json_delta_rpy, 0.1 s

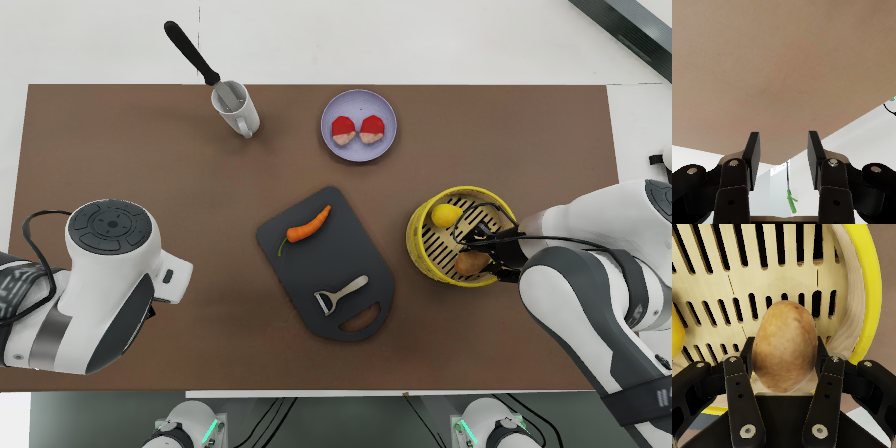R 456 -297 100, -16 20 -97, -78 -63 0, 54. L 393 403 165, -30 49 -82, -86 -51 1, 38. Camera 459 6 746, 12 0 -99, -1 -100 0

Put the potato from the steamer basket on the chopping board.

{"right": {"position": {"x": 0.0, "y": 0.1, "z": 14.8}, "grip": 0.16}}
